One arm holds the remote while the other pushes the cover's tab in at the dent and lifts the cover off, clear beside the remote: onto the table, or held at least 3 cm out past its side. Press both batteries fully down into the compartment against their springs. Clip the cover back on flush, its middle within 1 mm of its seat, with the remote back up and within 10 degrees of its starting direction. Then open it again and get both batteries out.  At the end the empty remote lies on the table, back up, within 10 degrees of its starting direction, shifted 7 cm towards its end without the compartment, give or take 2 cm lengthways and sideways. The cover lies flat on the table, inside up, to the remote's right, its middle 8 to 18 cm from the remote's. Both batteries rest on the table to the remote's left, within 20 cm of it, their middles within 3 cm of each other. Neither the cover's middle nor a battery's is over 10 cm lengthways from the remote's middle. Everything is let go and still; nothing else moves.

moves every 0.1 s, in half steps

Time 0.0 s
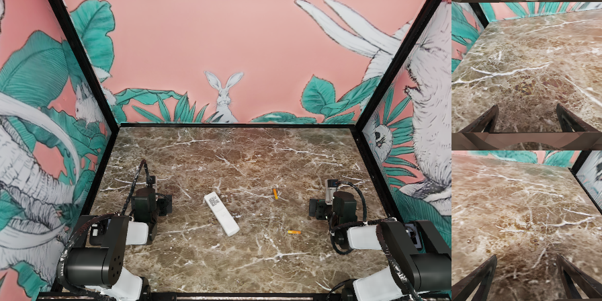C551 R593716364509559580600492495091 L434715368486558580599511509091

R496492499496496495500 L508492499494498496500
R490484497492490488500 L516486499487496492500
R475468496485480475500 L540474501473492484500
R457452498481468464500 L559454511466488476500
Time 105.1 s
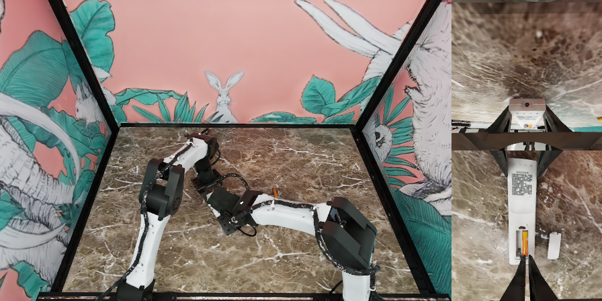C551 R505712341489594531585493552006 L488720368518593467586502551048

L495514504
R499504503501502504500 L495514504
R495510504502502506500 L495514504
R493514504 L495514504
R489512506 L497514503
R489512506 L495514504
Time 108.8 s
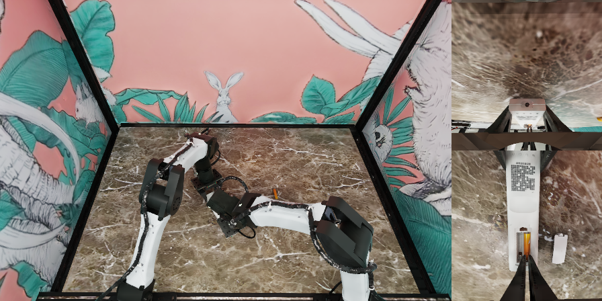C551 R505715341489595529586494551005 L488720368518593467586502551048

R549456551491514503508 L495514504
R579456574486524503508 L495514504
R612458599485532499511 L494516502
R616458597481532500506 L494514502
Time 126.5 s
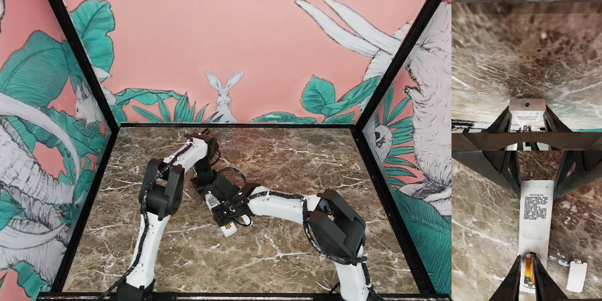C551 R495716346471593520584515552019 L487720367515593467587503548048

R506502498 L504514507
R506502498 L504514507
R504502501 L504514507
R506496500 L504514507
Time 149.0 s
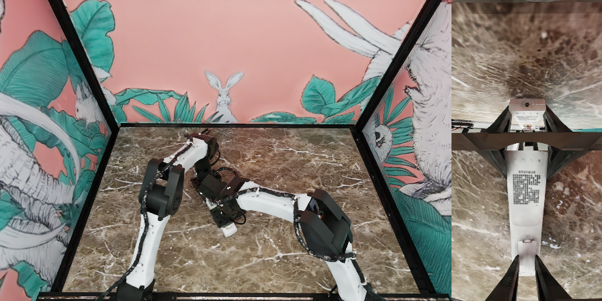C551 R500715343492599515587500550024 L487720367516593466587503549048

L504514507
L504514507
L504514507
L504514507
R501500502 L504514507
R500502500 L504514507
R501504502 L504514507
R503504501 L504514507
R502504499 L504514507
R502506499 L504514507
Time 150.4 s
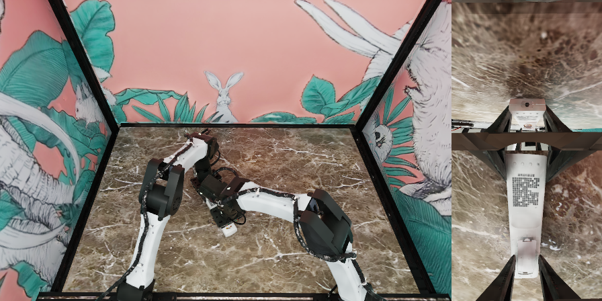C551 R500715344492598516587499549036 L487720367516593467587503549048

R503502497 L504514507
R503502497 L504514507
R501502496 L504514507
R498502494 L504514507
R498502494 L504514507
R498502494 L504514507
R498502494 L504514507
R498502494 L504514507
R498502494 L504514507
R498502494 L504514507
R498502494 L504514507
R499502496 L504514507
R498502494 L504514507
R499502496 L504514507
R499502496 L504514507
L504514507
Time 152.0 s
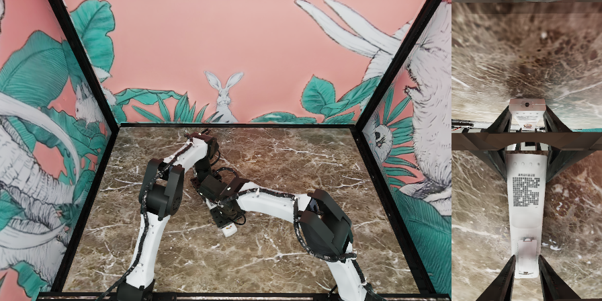C551 R499715344491598516587500549036 L487720367516593467587503549048

L504514507
L504514507
R503502503 L504514507
R503502503 L504514507
R503502503498500501495 L504514507
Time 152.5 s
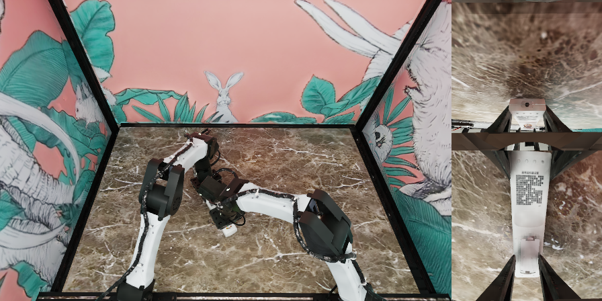C551 R499715343491598516587500550035 L487720367516593467587503549048

R503500503498500501495 L504514507
R503502503500500500495 L504514507
R503502503500500500495 L504514507
R505502502500500500495 L504514507
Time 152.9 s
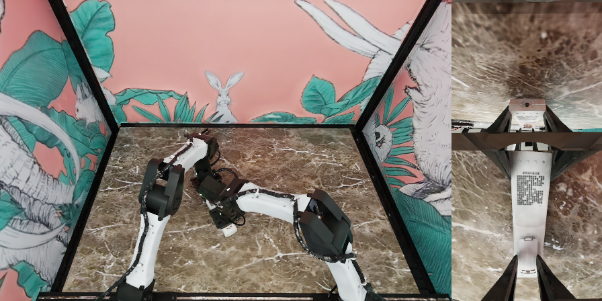C551 R499715343491598515587501550028 L487720367516593467587503549048

R505502502500500500495 L504514507
R504502501 L504514507
L504514507
L504514507
L504514507
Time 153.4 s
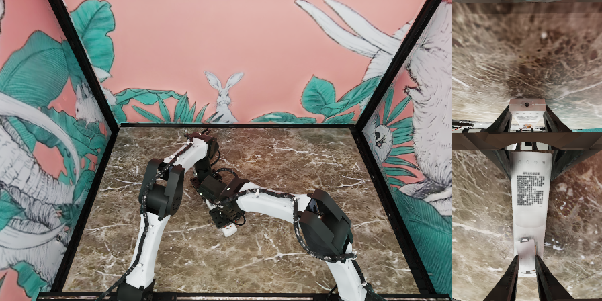C551 R499715343490598515587501550026 L487720367516593467587503549048

R504502499499500498513 L504514507
R504502499499500498513 L504514507
R504502499499500498508 L504514507
R504502501 L504514507
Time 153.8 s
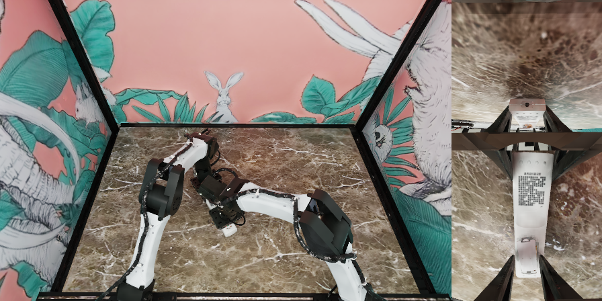C551 R499715343490598515587501550038 L487720367516593467587503549048

R504502501 L504514507
R504502499 L504514507
R504498499 L504514507
R504494499 L504514507
R504486501 L504514507
R504478501 L504514507
R503478501 L504514507
R501478502 L504514507
R495478504 L504514507
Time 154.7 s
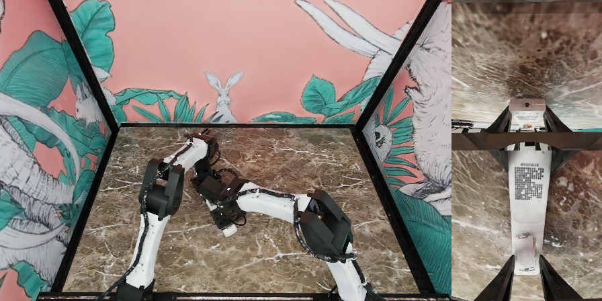C551 R500716342492599513587500550038 L487720367516593467587503549048

R492476507 L504514507
R490476508 L504514507
R488478508504500505500 L504514507
R487480511506500506500 L504514507
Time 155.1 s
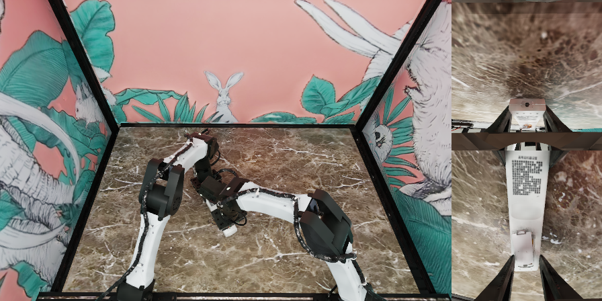C551 R501715341494599512586499550038 L487720367516593467587503549048

R483482512507500508500 L504514507
R487484511506502506500 L504514507
R489486510506502506500 L504514507
R489488510506502504500 L504514507
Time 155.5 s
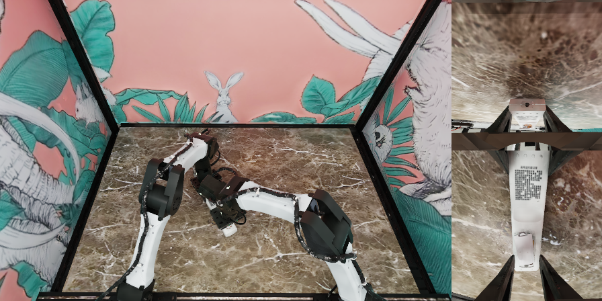C551 R500714342493599513587499550038 L487720367516593467587503549048

R494490506 L504514507
R495492504 L504514507
R499496503 L504514507
R500496500 L504514507
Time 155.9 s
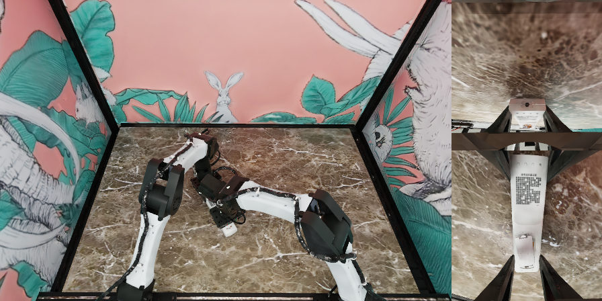C551 R499713343492599515587499550038 L487720367516593467587503549048

L504514507
L504514507
L504514507
L504514507
L504514507
L504514507
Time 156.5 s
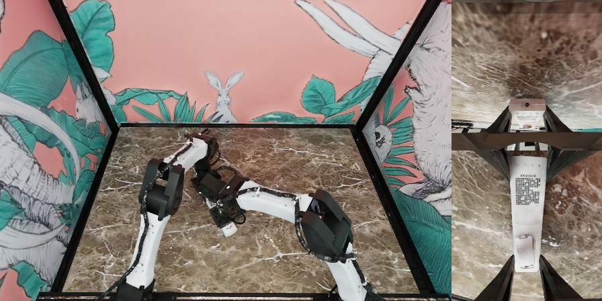C551 R499713343492599515587500549038 L487720367516593467587503549048

L504514507
L504514507
L504514507
L504514507
L504514507
R499506504497498499500 L504514507
R498510507495498498500 L504514507
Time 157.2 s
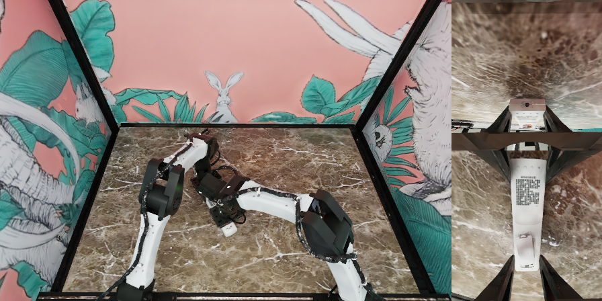C551 R499713343491598515587500549038 L487720367516593467587503549048

R496510508495498498500 L504514507
R495516504495498498500 L504514507
R499528498492498496500 L504514507
R502536493492496494500 L504514507
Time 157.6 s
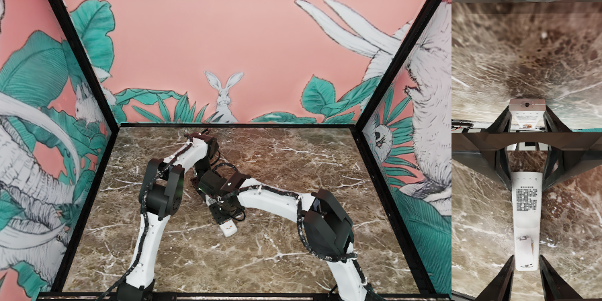C551 R499711345490598517587501548038 L487720367516593467587503549048

R502536493492496494500 L504514507
R501536491492496494500 L504514507
R501536491492496494500 L504514507
R501536491492496494500 L504514507
R500534494492496494500 L504514507
R500522494494498496500 L504514507
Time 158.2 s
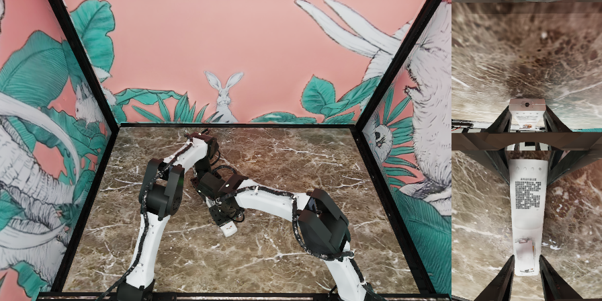C551 R499715344492599513587500549038 L487720367516593467587503549048

R499508498 L504514507
R498496501 L504514507
R498496501 L504514507
R498496501 L504514507
R498496501 L504514507
R498496501 L504514507
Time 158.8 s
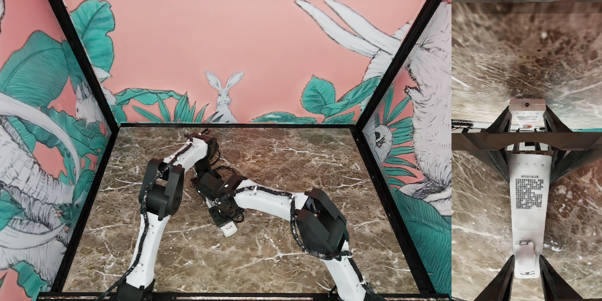C551 R499715344492599513587500550038 L487720367516593467587503549048

L504514507
L504514507
L504514507
L504514507
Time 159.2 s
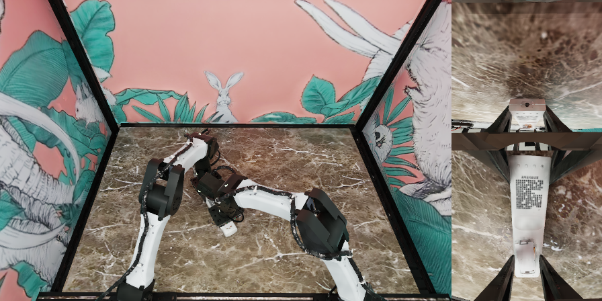C551 R499715344492599513587500550038 L487720367516593467587503549048

R503502501 L504514507
R505504502 L504514507
R505504502 L504514507
R503504501 L504514507
R502504499 L504514507
R502504499 L504514507
R502504499 L504514507
R502504499 L504514507
R502504499 L504514507
R502504499 L504514507
R502504499 L504514507
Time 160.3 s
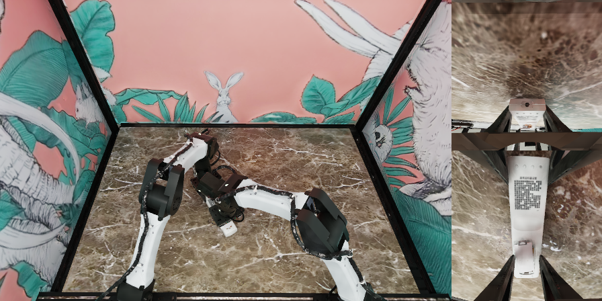C551 R499715345492599513587500550038 L487720367516593467587503549048

L504514507
L504514507
L504514507
L504514507
L504514507
L504514507
R500498500 L504514507
R500498500 L504514507
L504514507
L504514507
L504514507
L504514507
L504514507
L504514507
L504514507
L504514507
L504514507
L504514507
L504514507
L504514507
L504514507
L504514507
L504514507
R498496501 L504514507
R498494501 L504514507
R498494501 L504514507
R498494501 L504514507
